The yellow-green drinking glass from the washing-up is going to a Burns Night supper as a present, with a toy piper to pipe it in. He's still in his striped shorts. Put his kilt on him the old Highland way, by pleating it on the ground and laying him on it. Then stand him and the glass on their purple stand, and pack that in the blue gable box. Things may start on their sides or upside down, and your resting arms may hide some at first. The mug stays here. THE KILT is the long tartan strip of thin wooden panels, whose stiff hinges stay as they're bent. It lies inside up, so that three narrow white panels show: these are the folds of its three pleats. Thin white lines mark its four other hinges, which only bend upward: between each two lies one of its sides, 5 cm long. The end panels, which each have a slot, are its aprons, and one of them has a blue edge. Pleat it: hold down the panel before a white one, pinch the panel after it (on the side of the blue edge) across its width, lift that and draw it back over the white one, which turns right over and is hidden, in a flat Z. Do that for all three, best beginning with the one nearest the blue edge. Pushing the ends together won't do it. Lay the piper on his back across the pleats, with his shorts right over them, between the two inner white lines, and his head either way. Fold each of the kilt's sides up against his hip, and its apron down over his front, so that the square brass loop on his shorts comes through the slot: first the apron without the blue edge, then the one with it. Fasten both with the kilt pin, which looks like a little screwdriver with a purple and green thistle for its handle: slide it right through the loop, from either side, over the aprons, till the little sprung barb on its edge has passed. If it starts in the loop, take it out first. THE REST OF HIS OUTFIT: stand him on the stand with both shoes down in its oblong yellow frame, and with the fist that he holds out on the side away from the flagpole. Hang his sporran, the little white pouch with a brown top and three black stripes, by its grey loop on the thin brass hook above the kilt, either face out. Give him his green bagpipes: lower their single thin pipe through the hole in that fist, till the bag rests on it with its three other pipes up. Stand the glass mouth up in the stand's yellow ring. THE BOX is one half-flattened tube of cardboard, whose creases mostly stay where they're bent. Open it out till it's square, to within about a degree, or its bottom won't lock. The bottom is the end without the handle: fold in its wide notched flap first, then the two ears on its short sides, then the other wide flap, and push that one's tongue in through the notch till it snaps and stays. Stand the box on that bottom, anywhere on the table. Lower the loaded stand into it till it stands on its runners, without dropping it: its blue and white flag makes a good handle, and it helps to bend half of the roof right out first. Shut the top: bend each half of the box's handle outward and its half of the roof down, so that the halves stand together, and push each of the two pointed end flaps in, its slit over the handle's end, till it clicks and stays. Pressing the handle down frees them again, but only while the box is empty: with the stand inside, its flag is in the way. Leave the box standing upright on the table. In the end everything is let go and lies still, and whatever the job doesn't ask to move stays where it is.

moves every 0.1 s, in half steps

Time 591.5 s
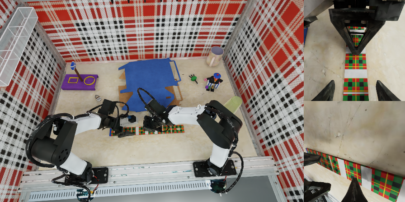C558 R488712333447585499585553497000 L476708333574567503505499400066

R492516503 L496526498
R500520498502502500500 L494526496
R506520492500504498500 L494524498
R511522491498504496500 L492526496
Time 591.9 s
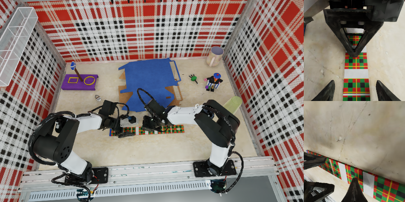C558 R487714334445584500584555498000 L476711333574567503505499400066

R517526489497504492500 L492526496
R519530487497502490500 L492526496
R521530485497502490500 L492524496
R521530485497502490500 L492522496
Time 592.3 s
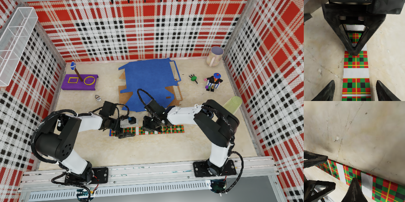C558 R488714334446584499584554497000 L476712333574567503505499400066

R521530487497504490500 L492518496
R521530487497504490500 L492516496
R521530487497502490500 L494514496
R521530487497502490500 L492516494
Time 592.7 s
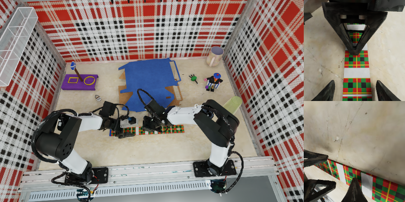C558 R488714334446584499584554497000 L476713333574567503505500400066

R521530487497502490500 L492516494
R521530485497502490500 L492516494
R521530485497502490500 L492516494
R521530485497502490500 L492514494
R521530487497502490500 L494512494
R521530487497502490500 L498506498
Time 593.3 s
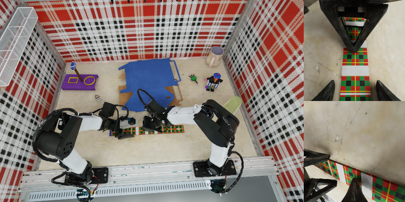C558 R488714334446584499584554497000 L475714332574567503505499400066

R521528487497502490500
R521528487497502490500
R521528487497502490500 L498504498
R521528487497502490500 L498504498
R521528487497502490500 L498504498
R521528487497502490500
R521528487497502490500
R521528487497502490500
R521528487497502490500 L500502500500500500464
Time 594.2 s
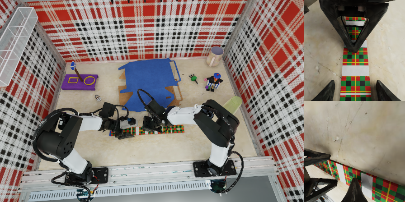C558 R488715334446584500584554497000 L475714332574567503505499400057

R521528487497502490500 L500502498500500502464
R521528487497502490500 L498502498500500502481
R521528487495502490500 L500502498500500502485
R521528487495502490500 L500502498500500502485
R523528487495502490500 L500502500498500502485
R521528487495502490500 L500484500
R521528485495502490500 L500468500
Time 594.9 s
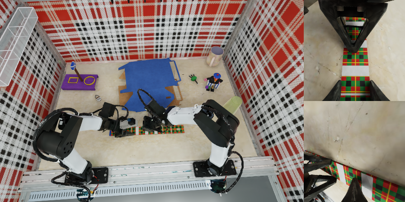C558 R487714334445584500584555497000 L475714332574567503505500400045

R521528485495502490500 L510456501
R523528487495502490500 L520444503
R523528487495502490500 L530442502
R523528485495502488500 L538442504
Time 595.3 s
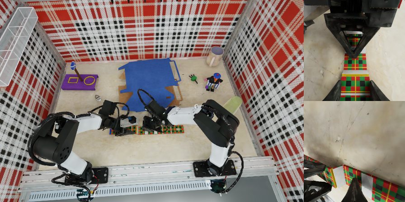C558 R487714334445583500583555497000 L476709333573568503504499400045

R523528485495502488500 L530454504
R525528488495504488500 L522460503
R525530488495504488500 L514468503
R525530488495504488500 L512474505
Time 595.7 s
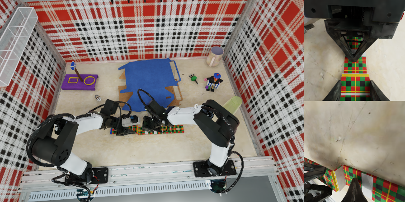C558 R487714334444583500583556497000 L478709332572570503505498400045

R525530488495504486500 L510480505502500494490
R527530488495504486500 L508484504502500494490
R527530488495504486500 L506490504502500494490
R527530488495504486500 L508488502502500494490
R527530488495504486500 L508488502502500494490
R527528488495504486500 L508488502
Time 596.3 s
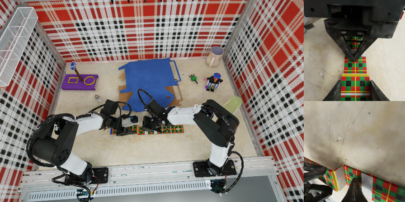C558 R487714334444583500583556497000 L477709332572569503505499400045

R525528488495502486500 L508488502
R525528488495502486500 L508486502
R525526488495502486500 L508486502
R525526488495502486500 L508486502
R525528488495502486500 L508486502
R525528488495504486500 L508486502
R525528488495504486500 L508486502
R525526488495502488500 L508486502
R525528488495502486500 L508488502
R525526488495502486500 L508488502
R525526488495502486500 L506488502
R525526488495502486500 L506488502
R525526488495502486500 L520494503502502492490
R525526488495502486500 L534500504503502488490
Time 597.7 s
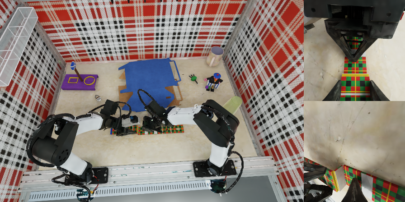C558 R487714334444583500583556497000 L478709332572569503506498400045

R525526488495502488500 L536514506503500486490
R525528488495502486500 L536526506503500484490
R525526488495502486500 L520538505503500488490
R525526488495502486500 L506546504502500494490
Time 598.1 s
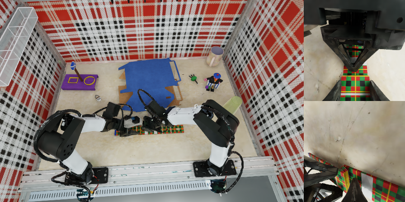C558 R487714334444583500583556497000 L482712333578562503505498400045

R525528488495502486500 L490552503
R525528488495502486500 L480552503
R525528488495502486500 L480554503501498508490
R525528488495502486500 L480554501501496514490
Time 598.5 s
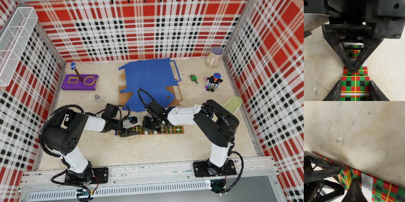C558 R487714334444583500583556497000 L482712333584554502503498400045

R525528488495502486500 L480554501501494520490
R525528488495502486500 L486544501501494524490
R525526488495502486500 L490532501501494524490
R525528488495502486500 L496522502501494524490
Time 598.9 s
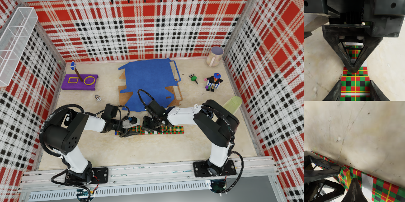C558 R487714334444583500583556497000 L482712333584554502503499400045

R525528488495502486500 L500512502501494524490
R525526488495502486500 L500512502499494522490
R525526488495502486500 L498512504497496518490
R525526488495502488500 L498512504497496514490
